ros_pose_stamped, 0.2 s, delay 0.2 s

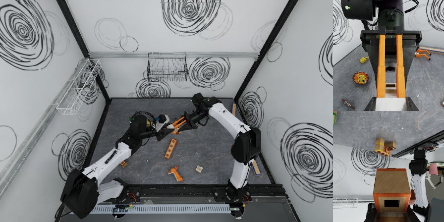R 294 -10 229, -27 80 -54, -93 -37 -8, 31. L 273 35 264, 37 -91 -20, -93 -36 -7, 31. Camera -126 65 886, 64 -1 -77, 0 -100 1
right_pose: {position: {x: 0.2936, y: -0.0101, z: 0.2294}, orientation: {x: -0.737, y: 0.476, z: 0.376, w: 0.299}}
right_gripper: {position: 0.0308}
left_pose: {position: {x: 0.2734, y: 0.0346, z: 0.2638}, orientation: {x: 0.627, y: -0.457, z: 0.537, w: 0.333}}
left_gripper: {position: 0.0313}

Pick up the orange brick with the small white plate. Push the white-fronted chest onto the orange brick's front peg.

right_pose: {position: {x: 0.2913, y: -0.0102, z: 0.2273}, orientation: {x: -0.737, y: 0.476, z: 0.375, w: 0.297}}
right_gripper: {position: 0.0186}
left_pose: {position: {x: 0.2720, y: 0.0339, z: 0.2583}, orientation: {x: 0.626, y: -0.459, z: 0.534, w: 0.335}}
left_gripper: {position: 0.0182}
